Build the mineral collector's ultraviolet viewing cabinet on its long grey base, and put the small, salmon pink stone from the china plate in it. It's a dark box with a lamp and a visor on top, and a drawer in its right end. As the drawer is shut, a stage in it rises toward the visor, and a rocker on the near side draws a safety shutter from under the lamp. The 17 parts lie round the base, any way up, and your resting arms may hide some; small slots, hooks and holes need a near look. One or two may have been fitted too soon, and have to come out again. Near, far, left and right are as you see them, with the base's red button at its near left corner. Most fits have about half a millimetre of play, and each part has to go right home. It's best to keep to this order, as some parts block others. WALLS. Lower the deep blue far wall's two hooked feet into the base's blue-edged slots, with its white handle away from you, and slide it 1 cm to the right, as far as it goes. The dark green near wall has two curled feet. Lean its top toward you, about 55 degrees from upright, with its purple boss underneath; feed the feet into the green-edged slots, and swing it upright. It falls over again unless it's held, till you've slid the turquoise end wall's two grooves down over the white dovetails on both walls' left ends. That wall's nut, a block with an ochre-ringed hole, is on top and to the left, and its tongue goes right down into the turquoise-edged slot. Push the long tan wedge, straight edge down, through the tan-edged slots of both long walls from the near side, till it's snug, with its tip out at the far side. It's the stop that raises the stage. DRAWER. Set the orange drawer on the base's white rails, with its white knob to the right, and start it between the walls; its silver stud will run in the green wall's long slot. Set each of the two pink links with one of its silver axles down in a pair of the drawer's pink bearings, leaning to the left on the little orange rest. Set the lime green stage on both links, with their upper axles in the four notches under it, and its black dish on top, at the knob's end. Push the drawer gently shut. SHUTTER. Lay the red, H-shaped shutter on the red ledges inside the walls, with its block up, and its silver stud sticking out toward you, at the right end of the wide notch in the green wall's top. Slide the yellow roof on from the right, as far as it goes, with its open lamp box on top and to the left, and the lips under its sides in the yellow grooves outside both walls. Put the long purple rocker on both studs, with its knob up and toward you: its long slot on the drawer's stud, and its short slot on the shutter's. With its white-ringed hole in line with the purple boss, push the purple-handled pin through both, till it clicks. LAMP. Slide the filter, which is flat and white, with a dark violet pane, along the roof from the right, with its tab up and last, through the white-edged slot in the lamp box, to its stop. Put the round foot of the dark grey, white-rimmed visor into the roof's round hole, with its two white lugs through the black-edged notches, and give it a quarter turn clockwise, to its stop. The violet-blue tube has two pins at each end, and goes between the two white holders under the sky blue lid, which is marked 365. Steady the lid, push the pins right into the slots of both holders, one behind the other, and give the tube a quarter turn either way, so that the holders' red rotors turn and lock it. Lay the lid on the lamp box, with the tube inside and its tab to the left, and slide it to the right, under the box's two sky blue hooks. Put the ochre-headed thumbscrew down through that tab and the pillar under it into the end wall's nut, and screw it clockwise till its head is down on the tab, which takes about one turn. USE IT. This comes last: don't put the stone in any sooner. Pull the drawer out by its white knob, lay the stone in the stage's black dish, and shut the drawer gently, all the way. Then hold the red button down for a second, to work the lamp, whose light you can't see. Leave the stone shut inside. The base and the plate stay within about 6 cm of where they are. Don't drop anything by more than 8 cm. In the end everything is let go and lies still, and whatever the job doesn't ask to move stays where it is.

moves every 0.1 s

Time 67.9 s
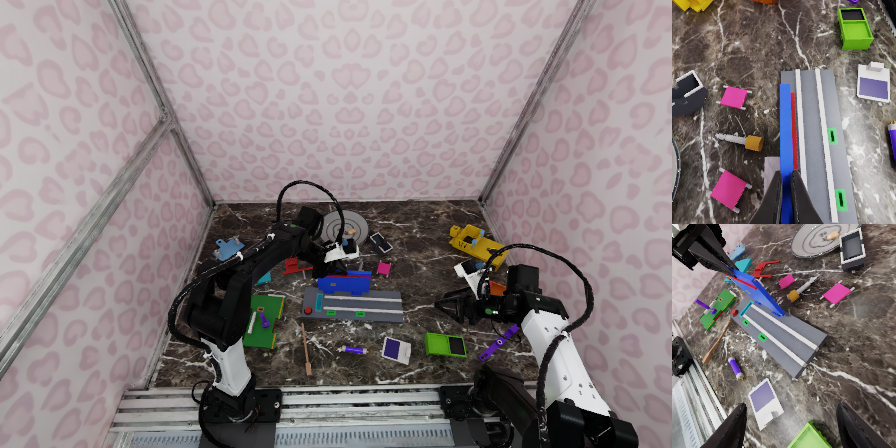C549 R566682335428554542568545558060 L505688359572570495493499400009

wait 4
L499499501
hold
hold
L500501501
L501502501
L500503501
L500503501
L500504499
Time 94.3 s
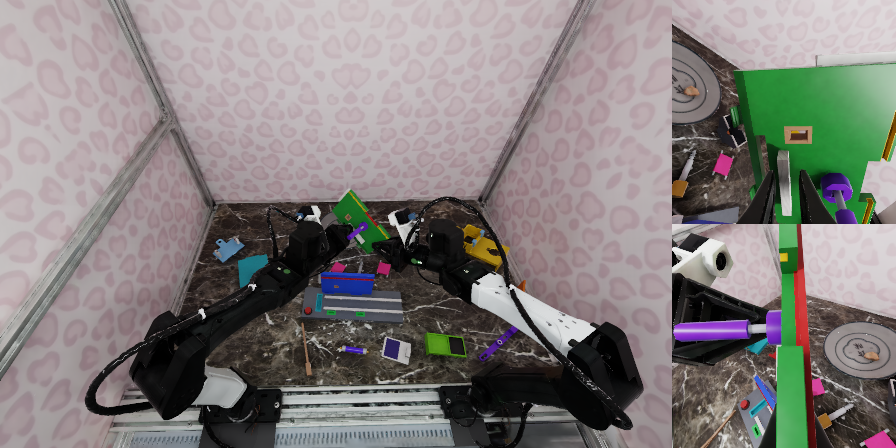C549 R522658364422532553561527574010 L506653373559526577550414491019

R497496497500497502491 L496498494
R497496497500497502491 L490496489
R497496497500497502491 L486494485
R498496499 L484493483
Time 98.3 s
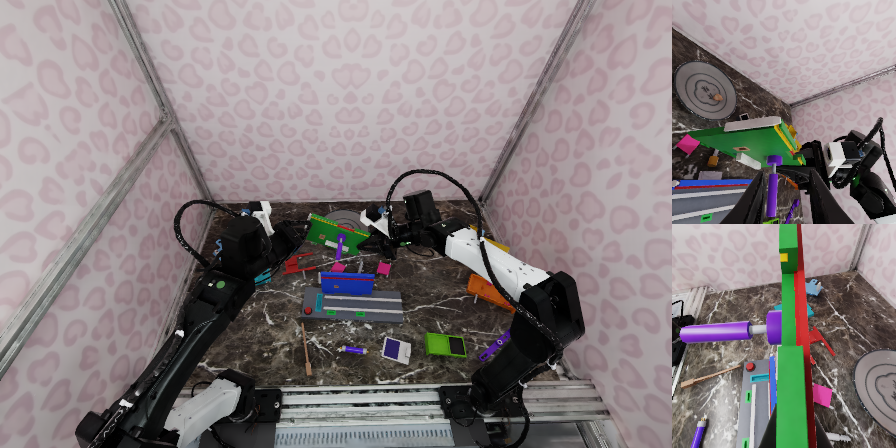C549 R511663365412546506510505599010 L480636359558527577550414493033

R491516463505452513491 L507477486507501501500
R496505466501464516491 L504456471515497498500
R499499470498474516491 L500440459521493495500
R502498472494484512491 L491437452521488489500
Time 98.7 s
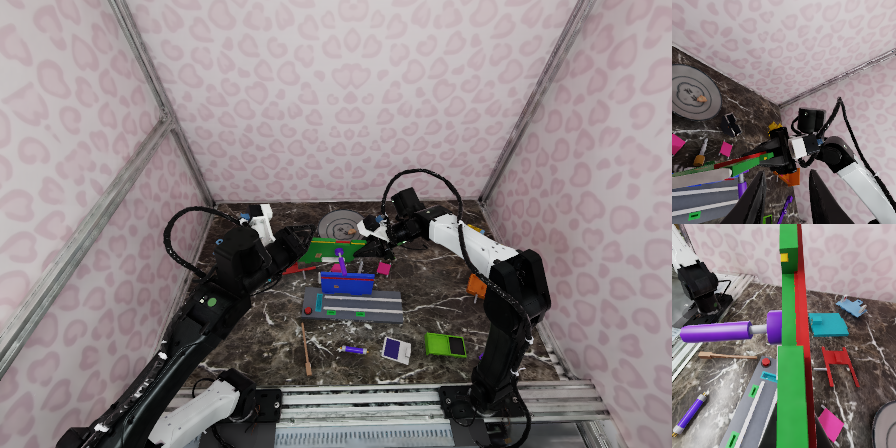C549 R508666361410539482478494597010 L483625348560516578547414481033

R503497476492489508491 L482443453518483484500
R503497480491493506491 L496486475503481485500
R503499483489495504491 L513528496490481488500
R502501484489496503491 L528563510481481495500
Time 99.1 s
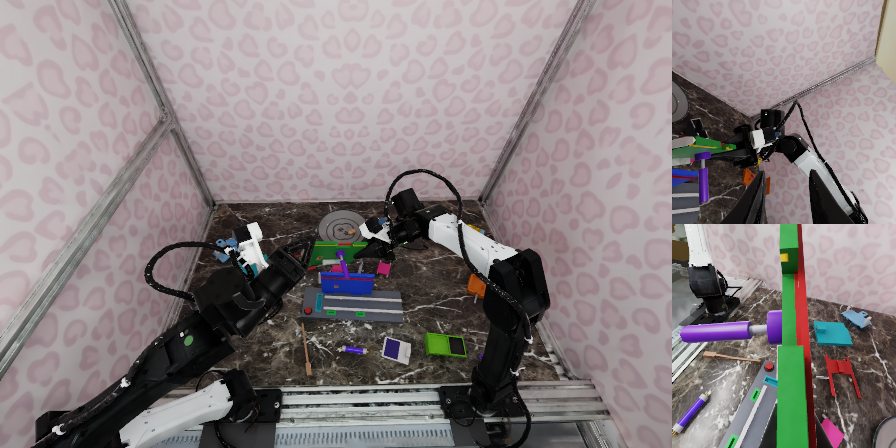C549 R508665359409536478473491596010 L487620334556502583536409478033

R503501484488496503491 L534577510479482499500
R502502486489496502491 L529569500484483499500
R502503488490497501491 L524559491489485497500
R502503492493498500491 L516546487493486497500
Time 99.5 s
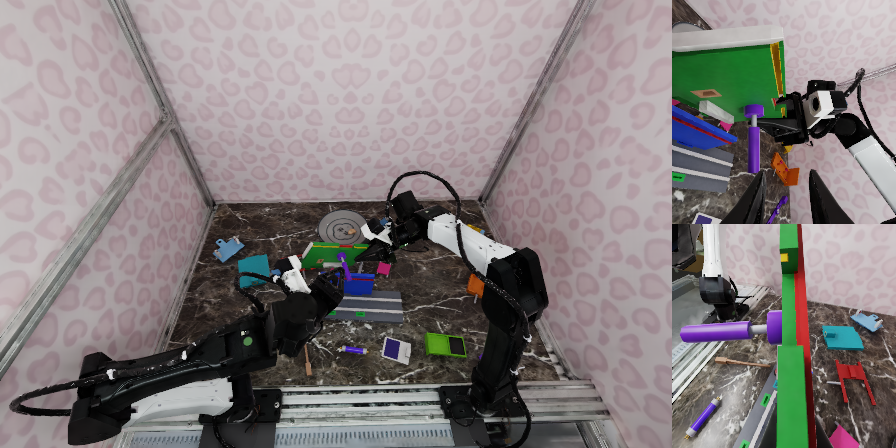C549 R509665357409533473471497596010 L500647332548522585544410499033

R501501495496500500491 L510535487496487496500
R501499498 L504521491499489495500
R500500499 L501515494500490496500
L498506499501492497500
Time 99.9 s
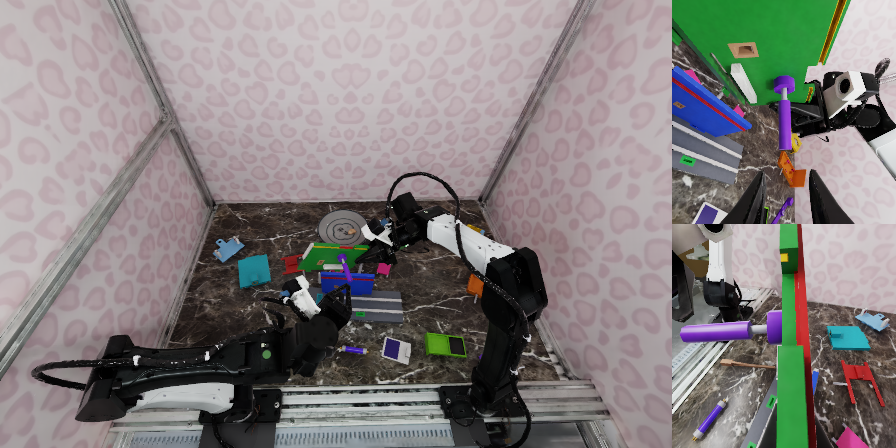C549 R509666356409532472470500595010 L502655328543524587542409504033

L499501501501494498500
L498500502501496499500
R500498501 L499502501501497500500
R500497500 L500503500
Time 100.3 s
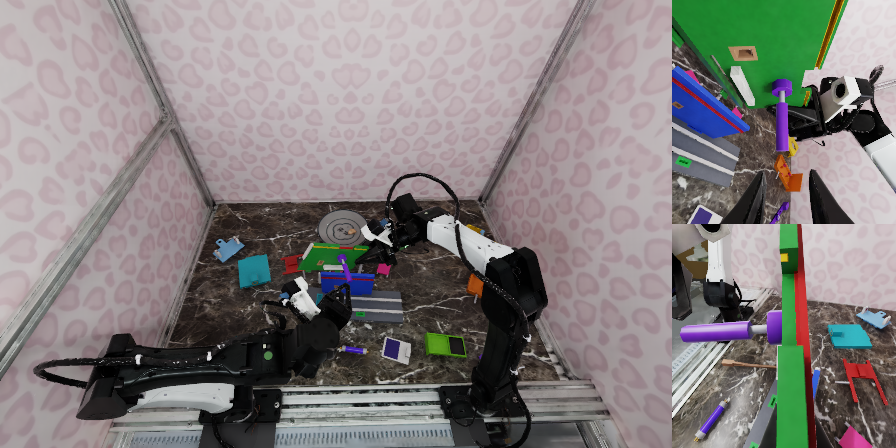C549 R509666356409532472471501596010 L502655328541522589540408505033

R500497500 L500503500
R500497500
R501497500
R501497499
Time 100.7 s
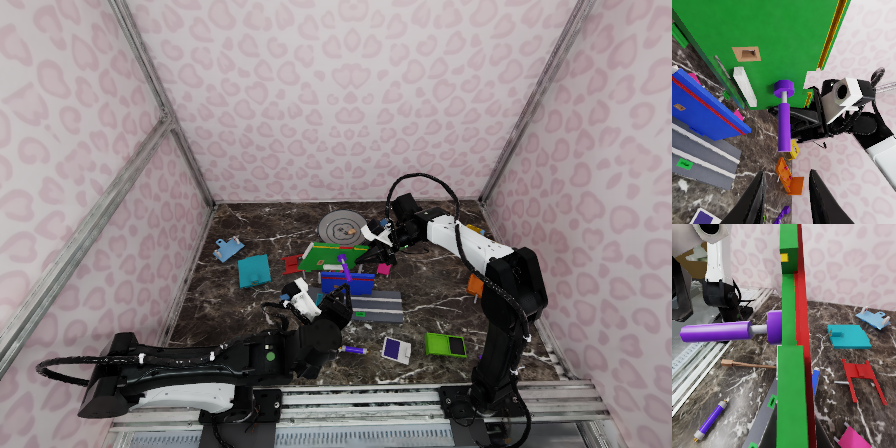C549 R509666356409532472471501596010 L502655328539522589540409505033

R501497499
R500498500
hold
R500502501
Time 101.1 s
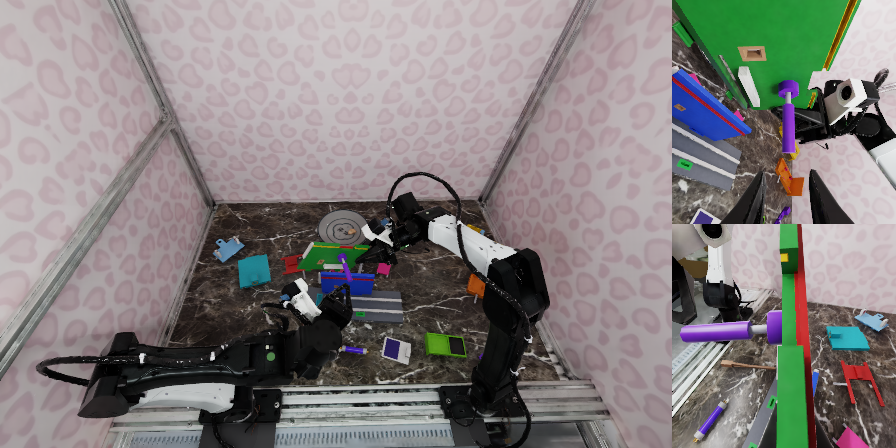C549 R509665356409531472471499596010 L502655328539522590541409505033

R500502501
R500502501 L502501508498501501500
R500502501 L505502516497502502500
R500502500 L505501514498502502500
R500502501 L508499514498504502500
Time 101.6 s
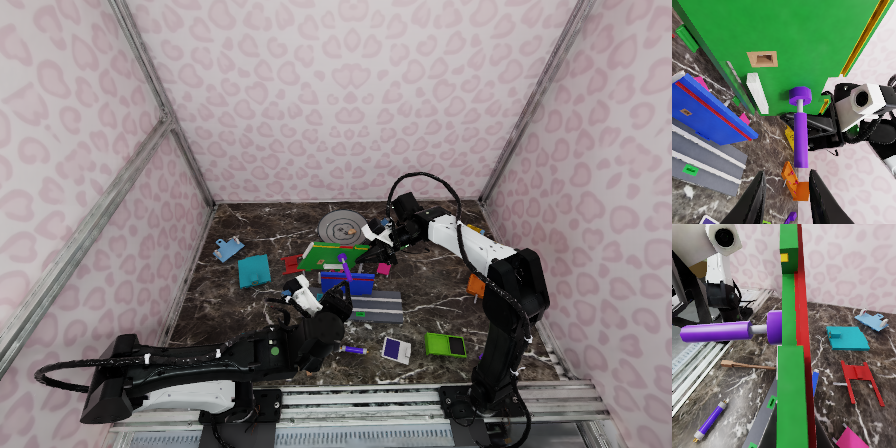C549 R509665356409531472471499596010 L502658332537525589543410507033

L511494511499506501500
L511493514499505501500
L511490511499505500500
L511489509500505499500
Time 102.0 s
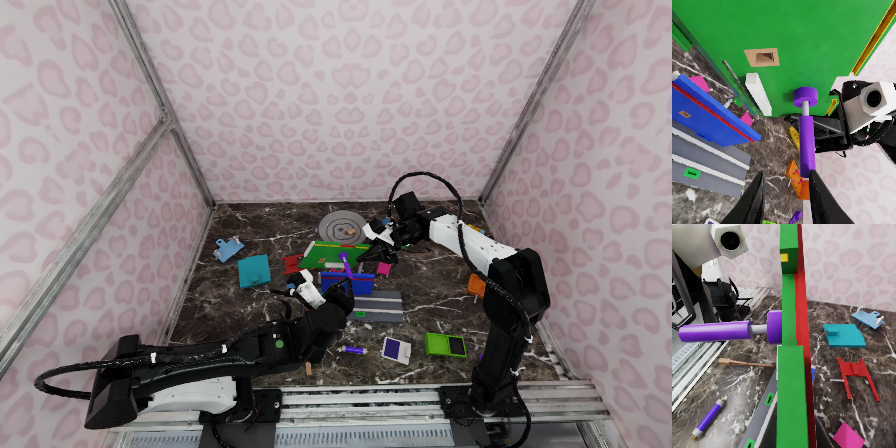C549 R510666357409532474472499596010 L503660335538528588545411509033

R498500498 L510489509500504498500
R497499497 L509491510501503499500
R497499496 L508491509501503499500
R496498494498497502491 L509491509501503498500
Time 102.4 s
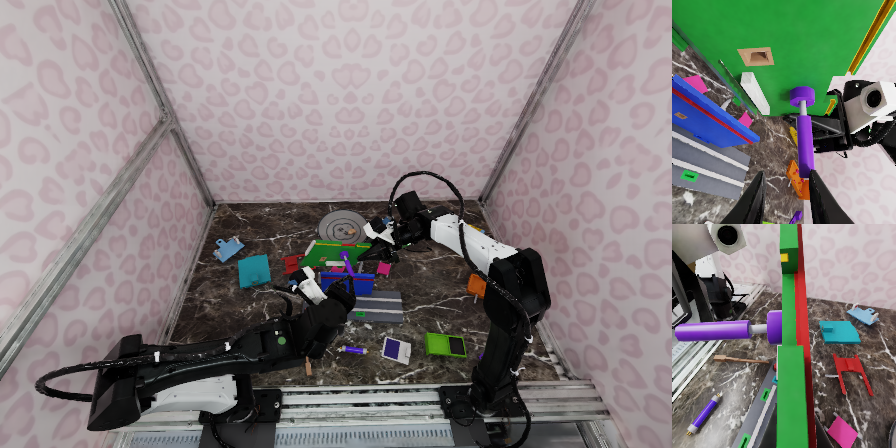C549 R511666358409534476474497596010 L504660337539529587546412509033

R495498492498497502491 L509490510501502498500
R495498492497497502491 L509490509501502498500
R494497491497497502491 L508489508501502498500
R494497489496496502491 L507489507501502497500
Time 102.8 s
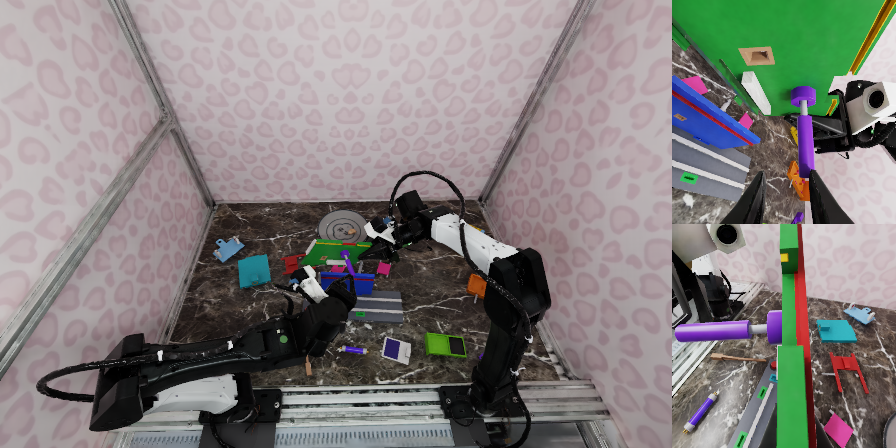C549 R511666359409534477475496597010 L504660338539529587547412509033

R493497489496496502491 L507488506501502497500
R494497489496496502491 L507488506501502497500
R494497489496496502491 L507488506501502497500
R493497489496496502491 L507488506501502497500
R493497488496496502491 L507488506501502497500
R493497488496496502491 L507488506501502497500
R493497488496496502491 L507488506501502497500
R493497489496496502491 L507488506501502497500
R493497488496496502491 L507488506501502497500
R493497488496496502491 L507488506501502497500
R494497489496496502491 L507488503501503497500
R493497488496496502491 L506487499501503497500
R493497489496496502491 L504486496501503497500
R493497488496496502491 L502485493501503497500
R494497489496496502491 L502485494501503497500
R495497491496497502491 L501485494501502497500
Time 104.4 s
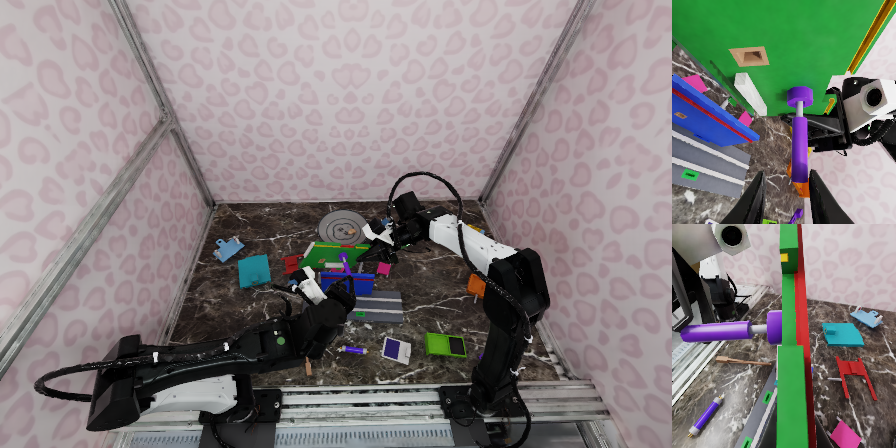C549 R510666357409533474472498596010 L504660336540529587547412508033

R498499497 L501486494500501497500
R506501510 L499486492500501497500
R509503515502504499491 L496485492501500497520
R507503513502504499491 L493485493501500497520
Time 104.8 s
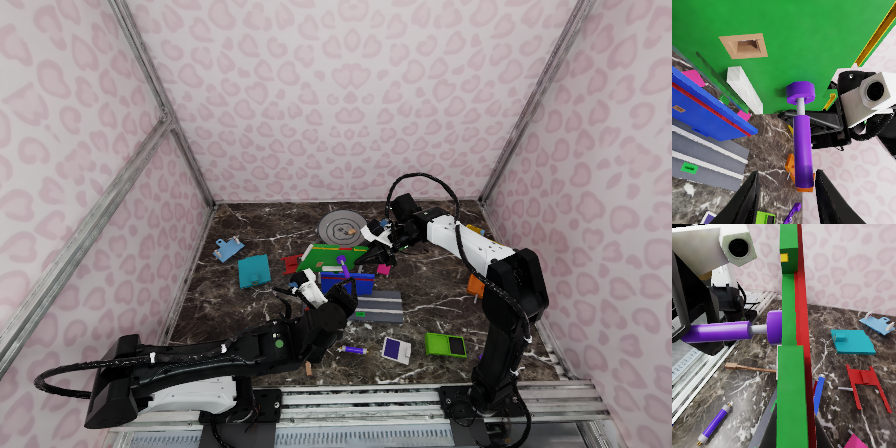C549 R509665354409530471469500595010 L505659334542529586546411507047

R503503508502502499491 L494486495501499498511
R500504503 L495489498
R499504501 L496491499
R499504501 L497491500
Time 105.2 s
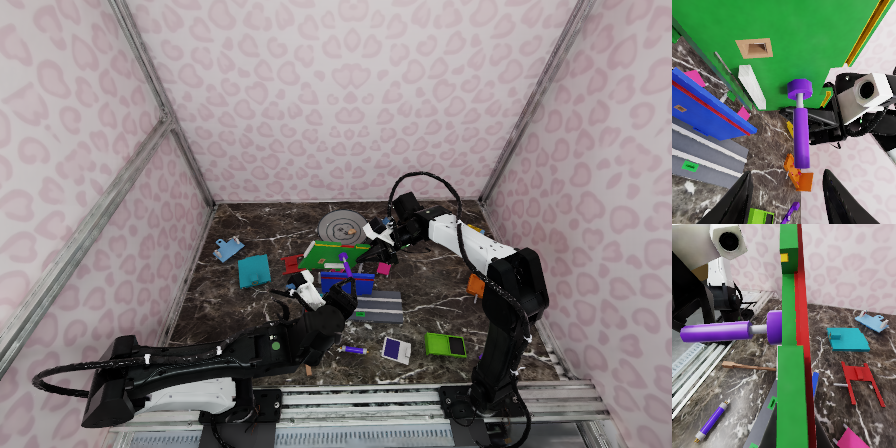C549 R510665356409530472470500596010 L504658333541528587546411507053

R499503501 L498490500
R500503501 L498490500
R500503501 L498490500
R500503500 L498490500
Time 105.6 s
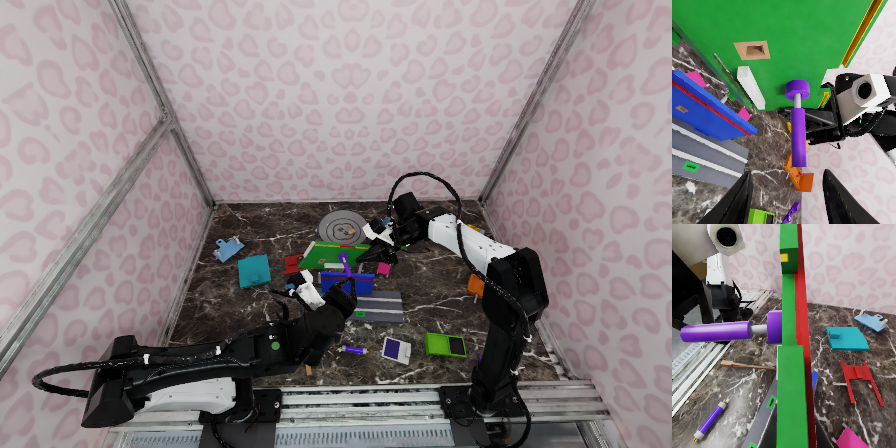C549 R510665356409531472471500596010 L503657333541528587546411507053

L499492500
L500495500
L500500500
hold
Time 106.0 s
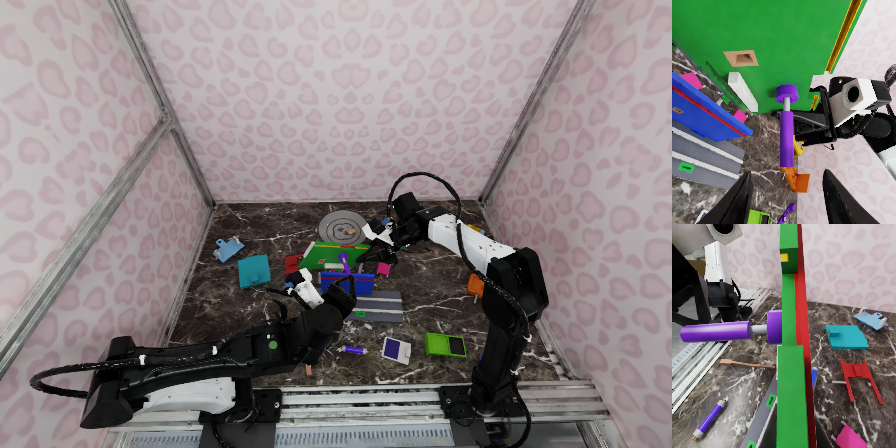C549 R509666356409532472471499596010 L503655333541527587544411507053

hold
L501501503
L501502506
L503503509
L506504511
L509505512
L511505511
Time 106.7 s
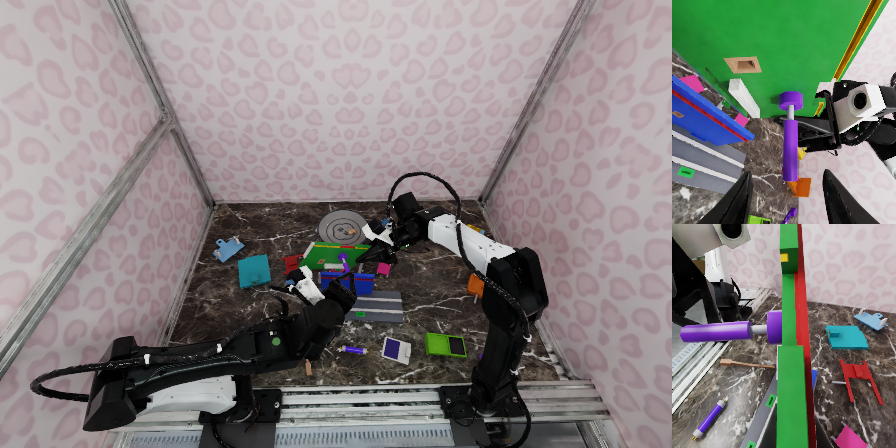C549 R509666356409532472471499596010 L503657335540528587545411508053

L510502508
L509501508
L508500508
L508501509
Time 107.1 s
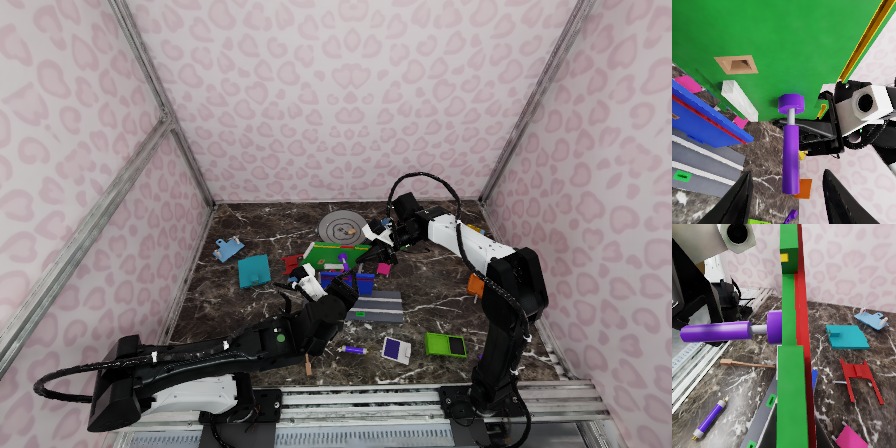C549 R509666356409532472471500596010 L505658338540528587545411508053

L509501509
L509501508
L508500506
L506498504
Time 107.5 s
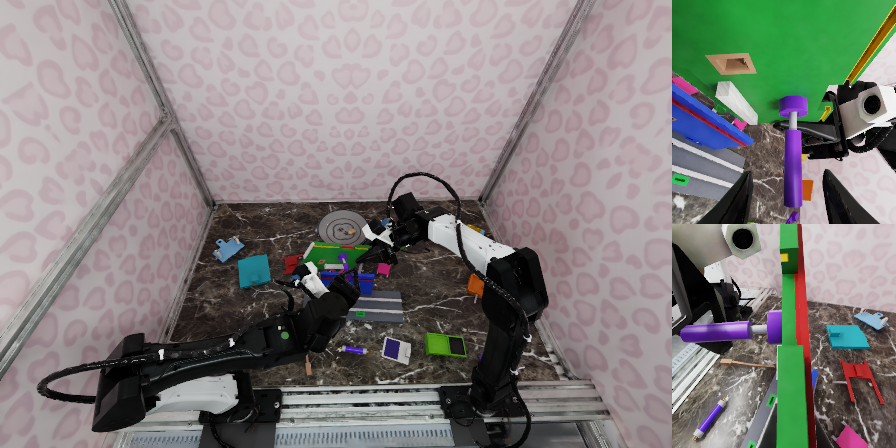C549 R509666356409532472471500596010 L506659339540529587545411508053

L505497503
L504498503
L504498503
L503499502
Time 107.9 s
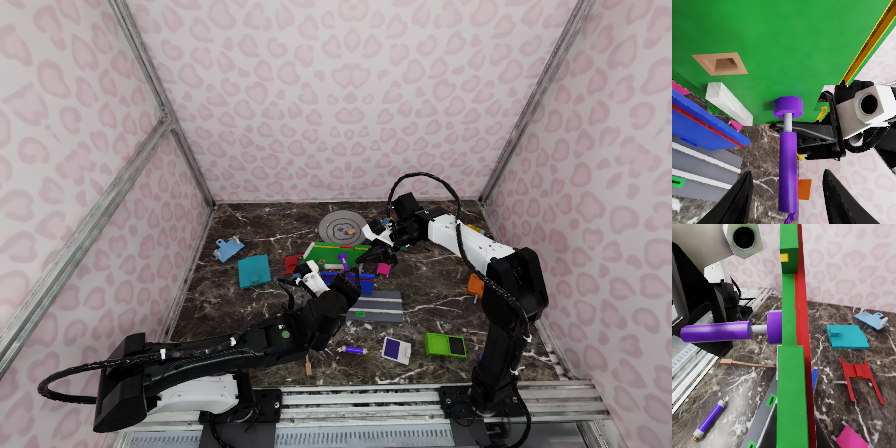C549 R509666356409532472471500596010 L507658340541528587545411507053

L502499501
hold
hold
hold
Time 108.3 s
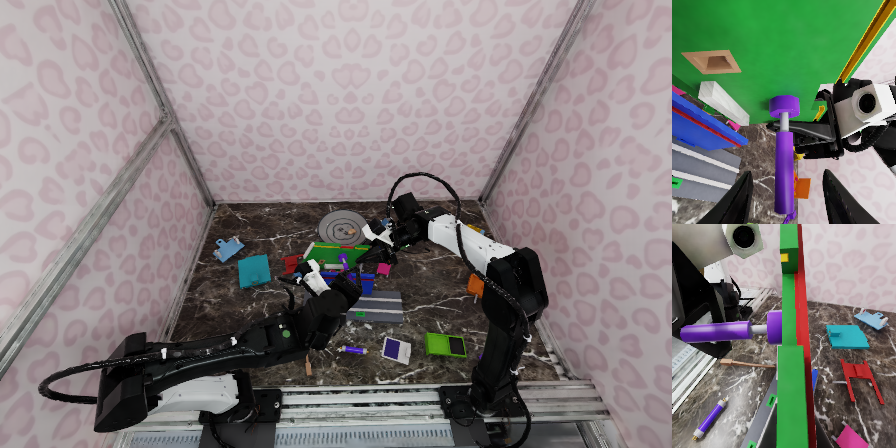C549 R509666356409532472471500596010 L507658340542527586544411507053

hold
hold
L499501500500499500460
L499501500500499500460
L499501500500499500464
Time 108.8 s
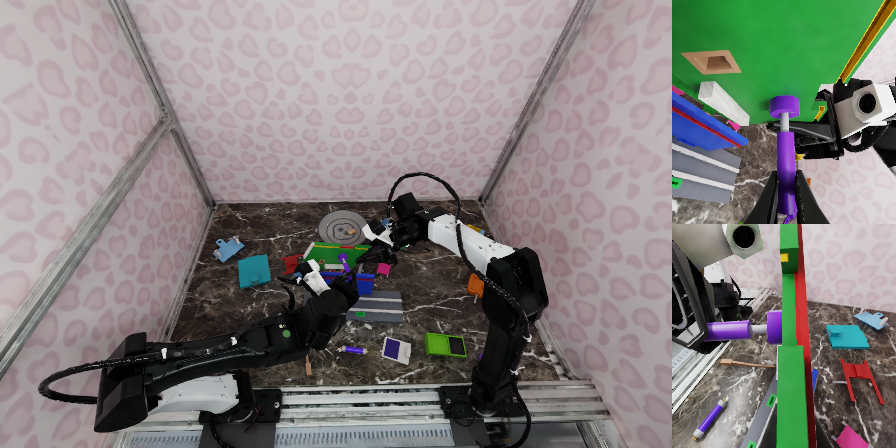C549 R509666356409532472471500596010 L507658340542527586544411507014

L499501500500499500486
L499500500500500500489
L499500500500500500489
L499500500500499500489
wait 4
R500499501 L501501498500500500490
R500499502 L502501497500501500490
R500500503501501499491 L503502497499502500490
R501500505 L504502496
R501500506 L504502496499503500490
R501500506501502499491 L505503495499503500490
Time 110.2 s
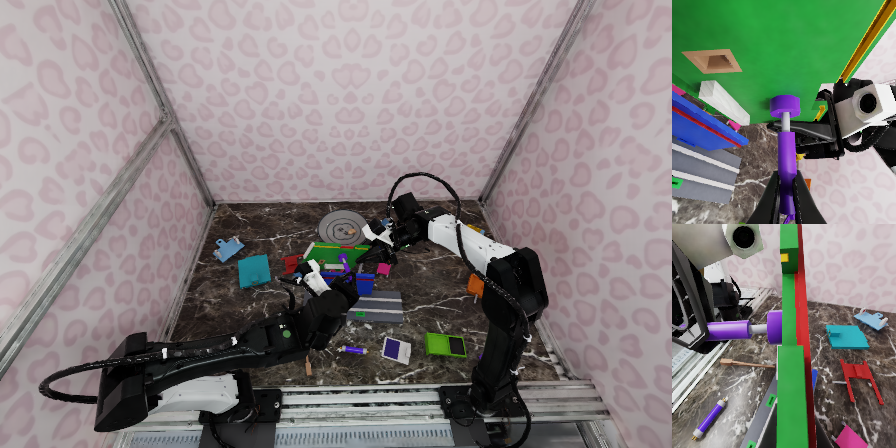C549 R509666356409532472471499596010 L507658340542527587545411507011

R501500506 L505503495499503500490
R501500506 L505503496499503500490
R501501506 L505503496499503500490
R501501506 L505502496499503500490
R501501505 L505503496499503500490
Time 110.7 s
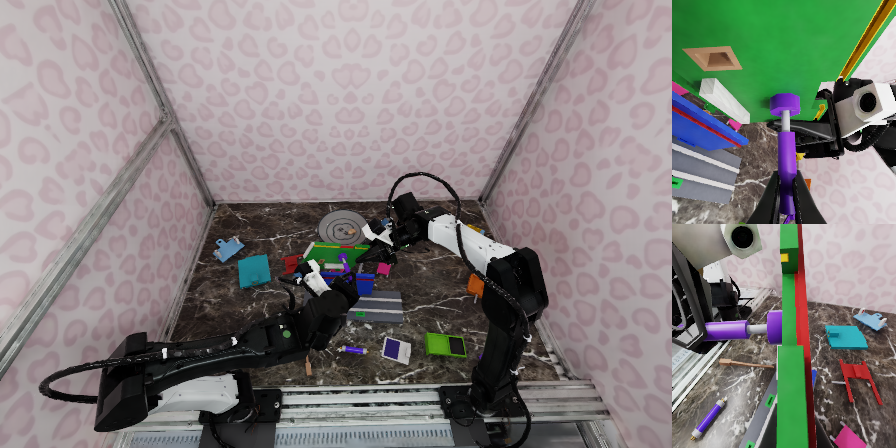C549 R509666356409532473471499596010 L507658340542527587545411507011

R501501504 L505503496499503500490
R500501504 L505502496499503500490
R500500503 L504502496499503500490
R500500503 L504502496499503500490
R500500503 L504502496499503500490
R500500503 L504502496499503500490
R500500503 L503502497499503500490
R500500503 L503502497
R500500503 L503502497
R500500503 L503502497
R500500503 L503501497
R500500503 L503501497
R500499503 L503501497
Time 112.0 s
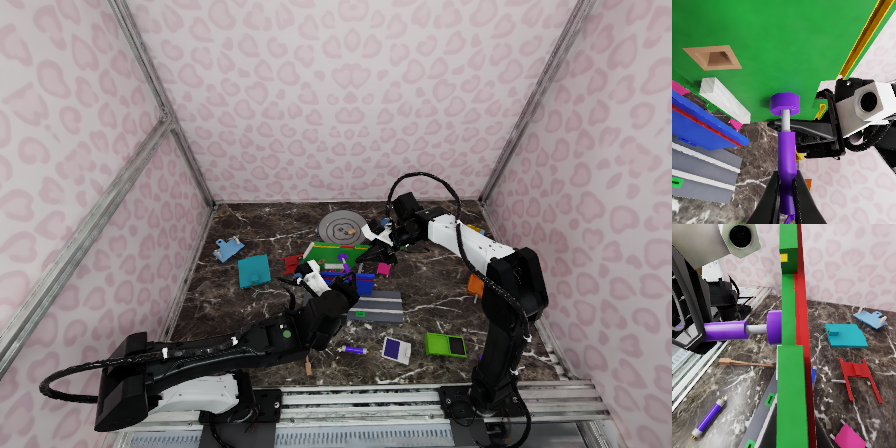C549 R509666357409532473471499596010 L507658340542528587545411507011

R500499502 L503501497
L503501497
L503501497
L502500498
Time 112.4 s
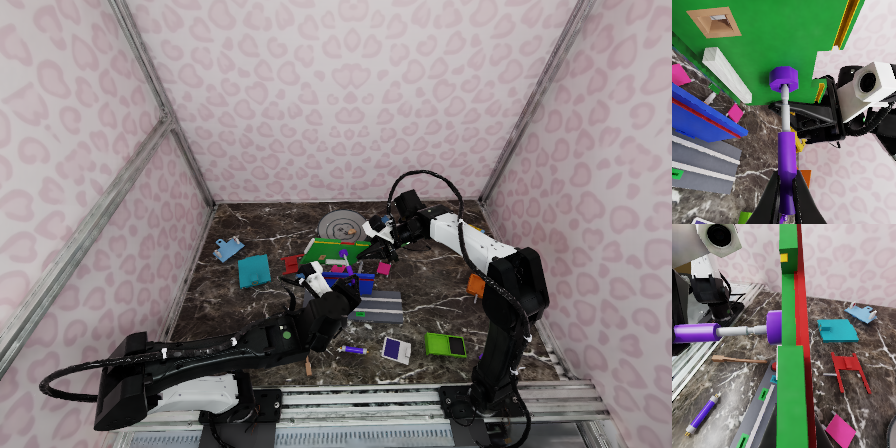C549 R510666360409534477475498597010 L510659337548529582545411506011

R497500493500497502491 L497499504
R497501489498496502491 L487497512502491501490
R498501490498496502491 L486497512503490501490
R500501491498497502491 L486497512503490501490
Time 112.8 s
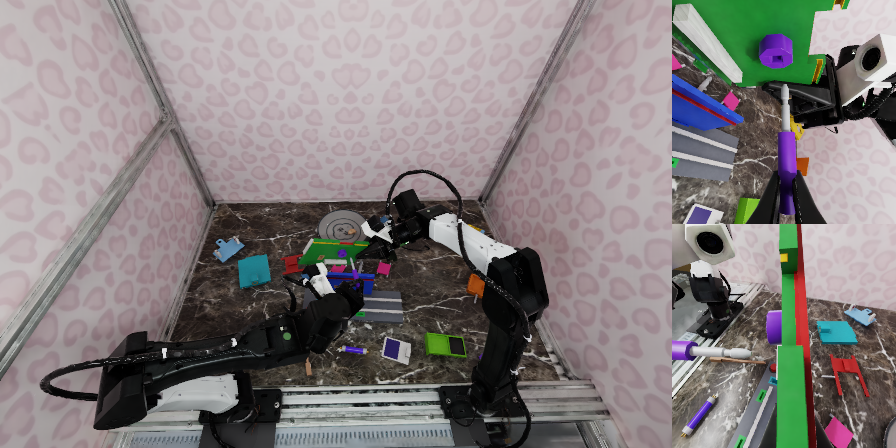C549 R510666359409534477474496596010 L512659336551530580545411505011

R501501493498498501491 L487497511503491501490
R500501494497498501491 L489498509502493501490
R501501495497499501491 L493498506502495500490
R500501495 L494498504502496500490
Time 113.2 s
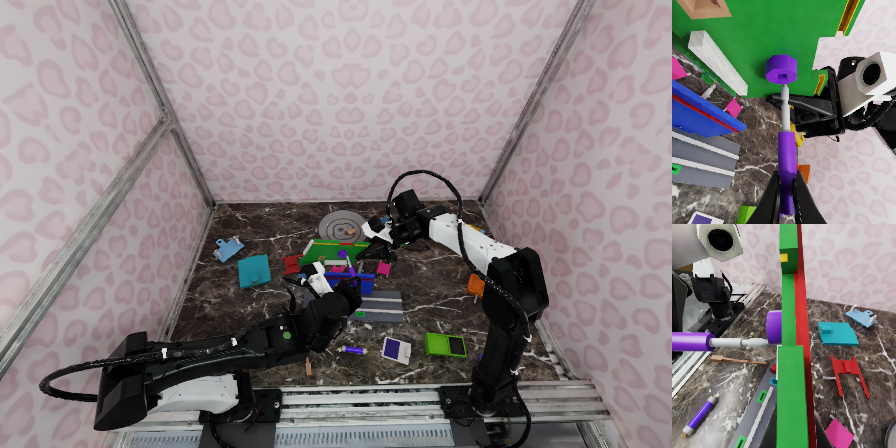C549 R510666359409534476473496596010 L510659337548530582545411506011

R500501495 L495498504501496500490
R500501496 L495498504501496500490
R500500496 L495498504501496500490
R500500496 L495498504501496500490
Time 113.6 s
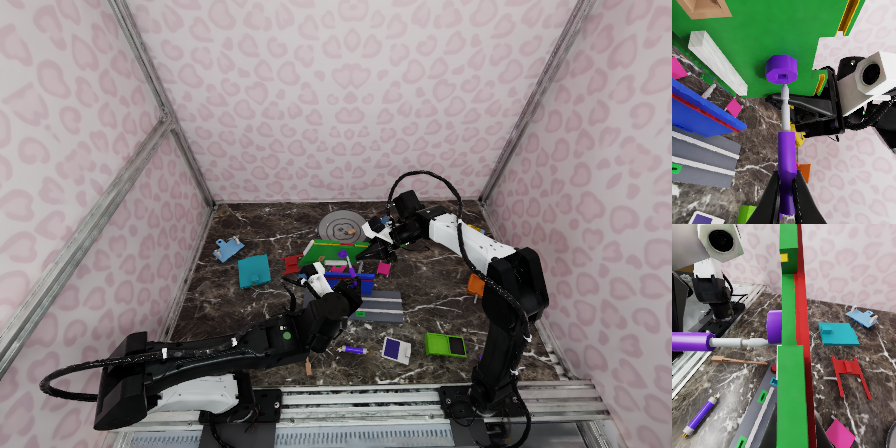C549 R510666359409533476473497596010 L510659337548530582545411506011

R500500496 L495498505501496500490
R500500497 L495498505501496500490
R500500497 L495498505501496500490
R500500497 L495498505501496500490
R500500498 L498499497501497500490
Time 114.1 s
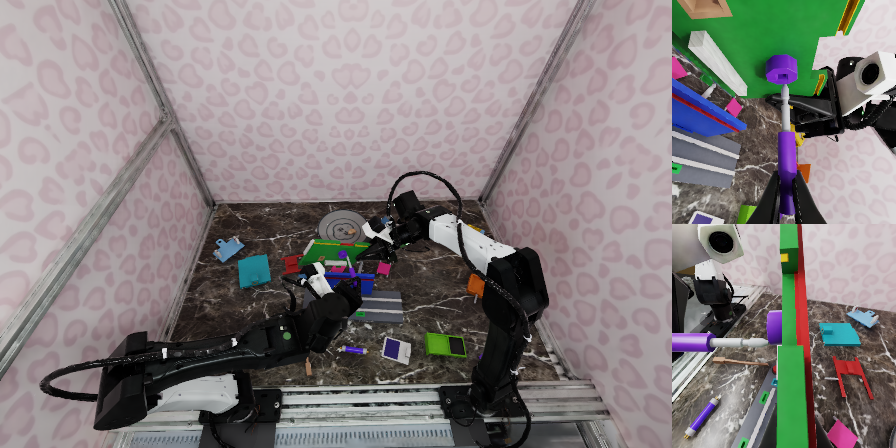C549 R510666359409533475473498596010 L510659337548530582545411505011

R500500498 L500500490
R500500498 L503504481499499501490
L508509473497502501490
R500501503 L498528479488503510490
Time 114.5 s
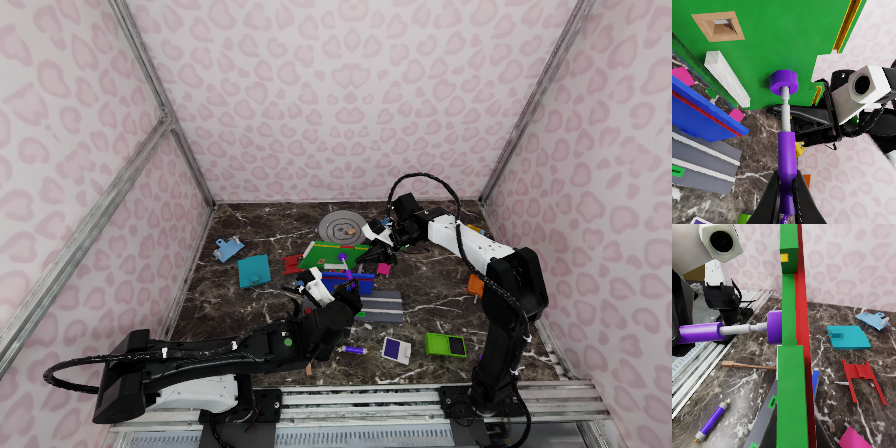C549 R509666356409531472471501596010 L508658335542527587545411506011

R501500508504502499491 L488546486480502519490
R502500509505502499491 L470561489470500527490
R502500509504502499491 L455569488463498531490
R501500508504502499491 L443571475456497532490
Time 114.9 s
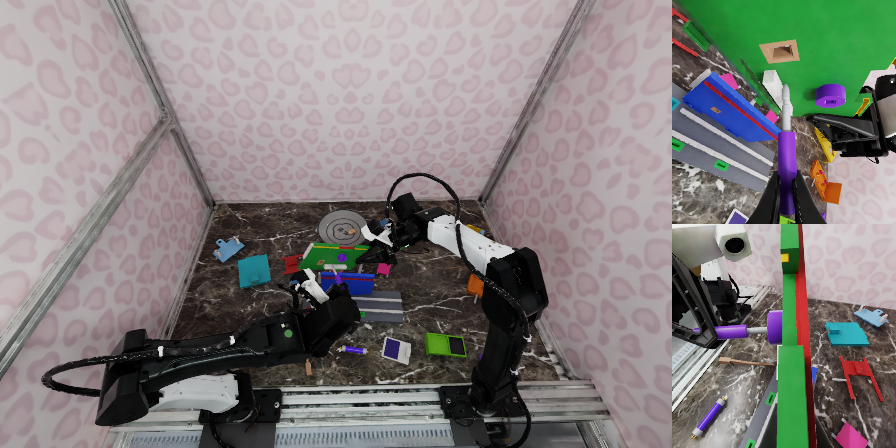C549 R509667357410534474472499596010 L501665336530546584556421524011

R500497504 L425576467451492536490
R500493502500500503491 L405581459448486542490
R500489499499499505491 L387586451445481547490
R500489498498498505490 L383581458447479542490
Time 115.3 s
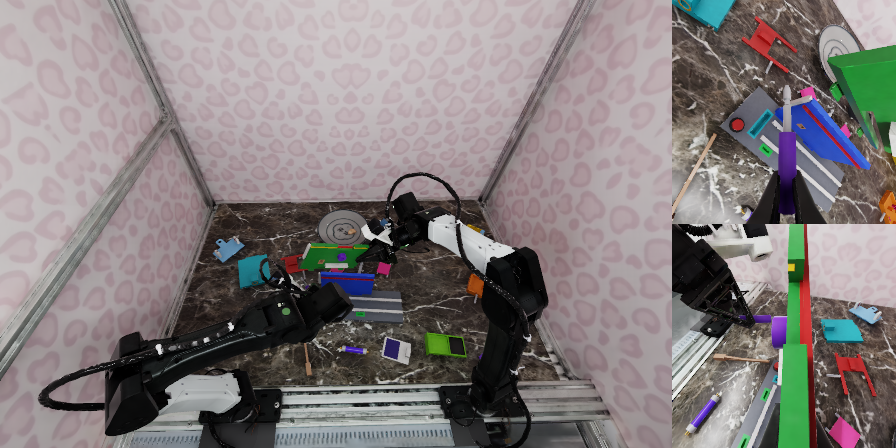C549 R510667358409534475473498596010 L478680335496575566567453557011

R499493498 L400561467455480529490
R499497500 L419555482467484517490
L434557492474491511490
R500503501 L442556497479495507490
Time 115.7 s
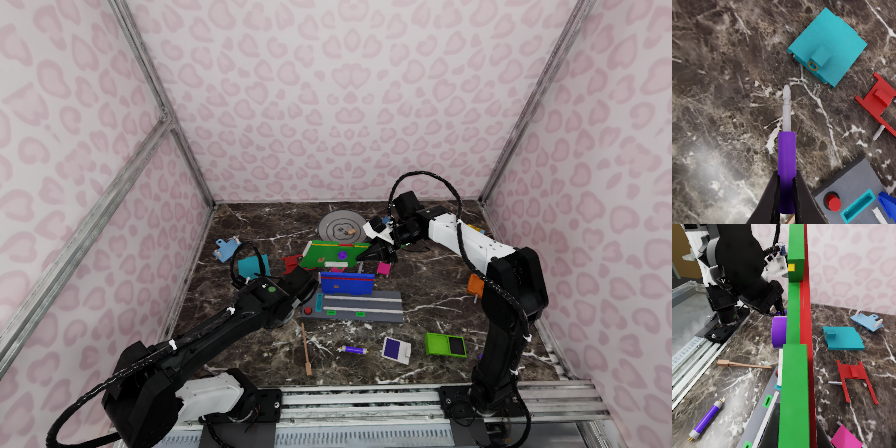C549 R510665357409531473472498596010 L446694336461582542553483583011

R500504501 L449550503485498502490
R496506493505500494491 L457544501488501500490
R491509485509500491491 L463539500490502499490
R486518467522502481491 L480536498492505497490
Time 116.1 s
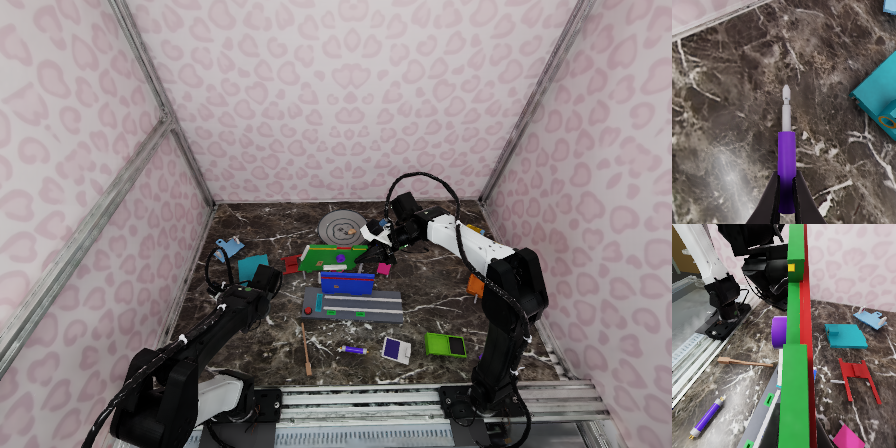C549 R508667354411536473470497595010 L424705337450581530543493590011

R484524452534505474491 L493536499493507496490
R490531454545513473491 L507536498494508494490
R496536469552520477491 L513536498494508493490
R507546492551528485491 L516530498495507492490
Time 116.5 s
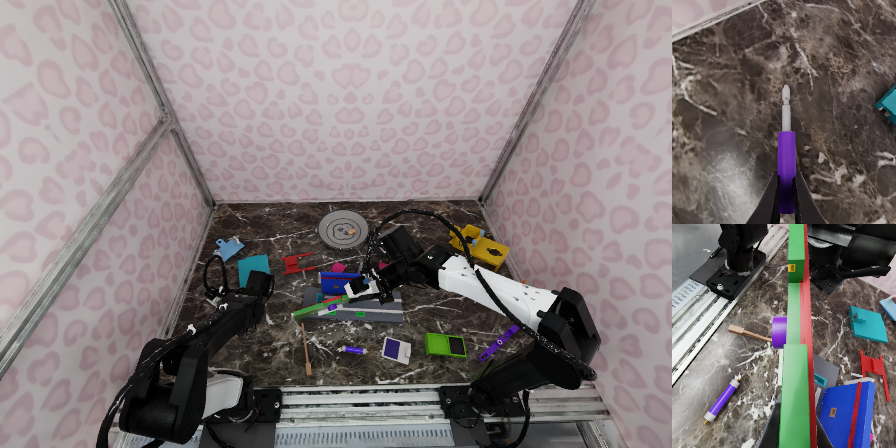C549 R505677329423563491464469588010 L420713337448580529545497589011

R512549510548533493491 L516526497495506491490
R520545518543535502491 L516521496496505491490
R524534520541535509491 L516520494495504491490
R525515521536532515491 L516518492494504491490
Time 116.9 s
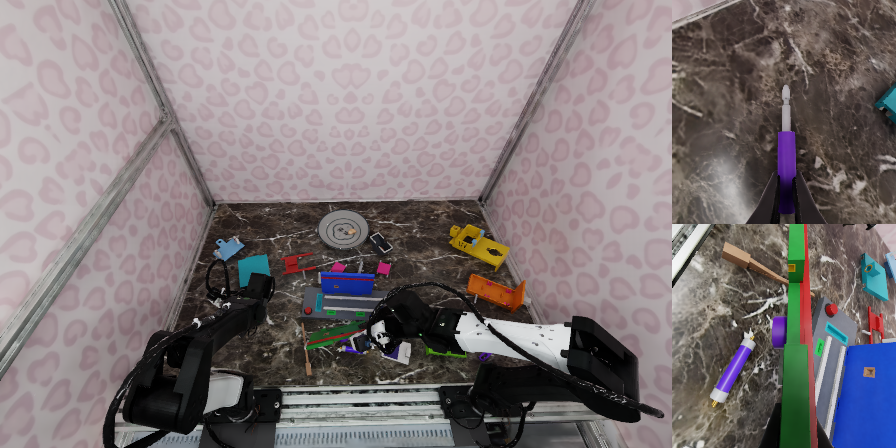C549 R514702321432568527474443578010 L420715339448579532546495589011

R523499522532529519491 L516517491493505491490
R515491525525524520491 L516515490493505491490
R511495524519520517491 L516515488492505491490
R504493522513516514491 L516515488492504491490
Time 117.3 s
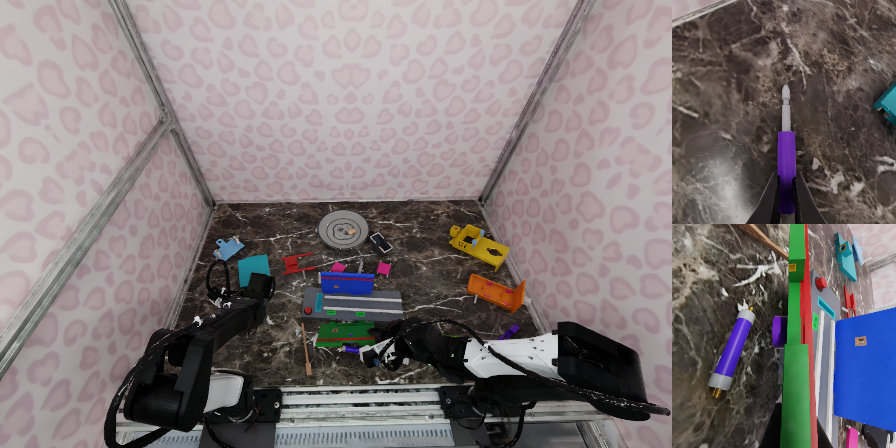C549 R519708322431556546488429569010 L420716339448579532546494589011

R502493519510512511491 L515515488492504491490
R503490516507511509491 L515515488492504491490
R505489516507511508491 L514514490493504492490
R505488515506510507491 L512511493495503493490
